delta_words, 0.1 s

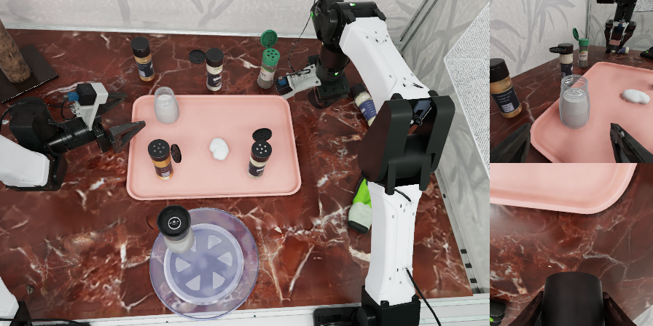R 247 641 504, 15 98 12, -21 -8 97, 53. L -183 635 424, 82 9 57, 57 0 -82, 78. Camera 711, 9 89 44, 100 -10 0

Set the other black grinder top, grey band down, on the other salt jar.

R left 13 up 27 away 8 tipaway 8 cw 7 tipleft 15 close 41 L right 0 tipaway 0 open 1
